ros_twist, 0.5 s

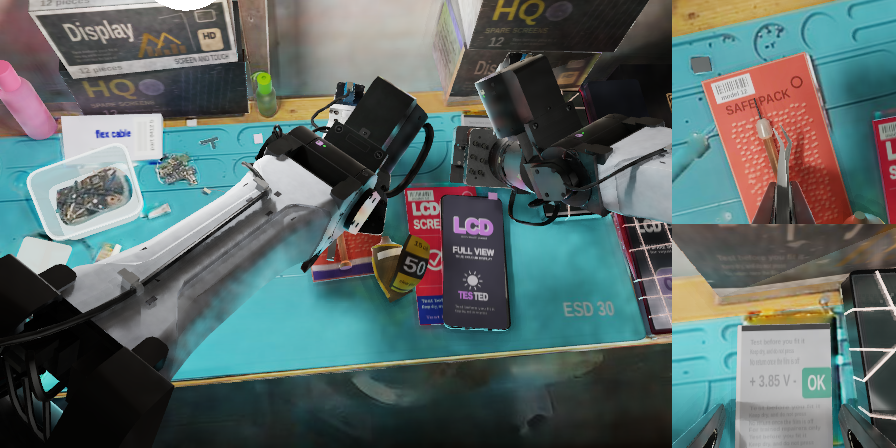R 418 -165 18, 50 -6 -86, -12 -99 0, 79. L 358 37 48, 36 -10 -93, -22 -98 1, 11. Camera 107 92 653, 34 -8 -94, -9 -99 5

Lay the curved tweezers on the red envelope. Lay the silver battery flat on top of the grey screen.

right_twist: {linear: {x: 0.000, y: 0.000, z: 0.000}, angular: {x: 0.00, y: 0.00, z: 0.00}}
right_gripper: {position: 0.078}
left_twist: {linear: {x: 0.021, y: -0.029, z: -0.028}, angular: {x: 0.02, y: 0.00, z: 0.23}}
left_gripper: {position: 0.004}
